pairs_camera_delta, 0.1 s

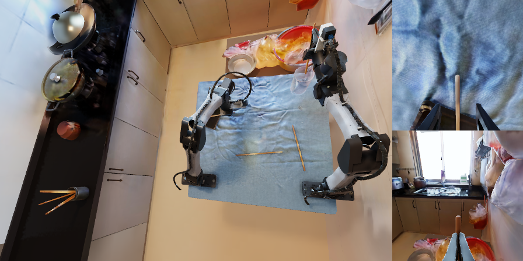R 448 -373 707, -10 -98 18, 95 -15 -27, 4. L 188 -109 1071, 36 25 90, 7 95 -30, 43. Camera 1060, -29 -26 -92

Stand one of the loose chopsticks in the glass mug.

R: position x=-5 y=-5 z=-29 rotation rx=+5.2 ry=-1.5 rz=-1.8 grip=-4 | L: position x=+0 y=+0 z=+0 grip=-1
